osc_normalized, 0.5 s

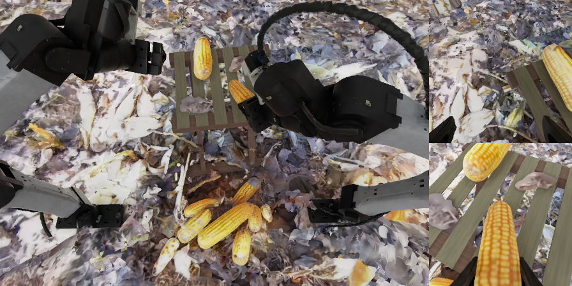R 208 -87 317, 65 38 -65, 50 -86 -1, 43. L 324 158 362, 73 -19 -66, -26 -96 -1, 93. Camera -94 -5 745, 42 0 -91, -2 -100 -1

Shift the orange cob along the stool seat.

[-0.002, 0.003, -0.003, -0.003, -0.004, 0.002, 1.00, 0.000, 0.000, 0.000, 0.000, 0.000, 0.000, -1.00]
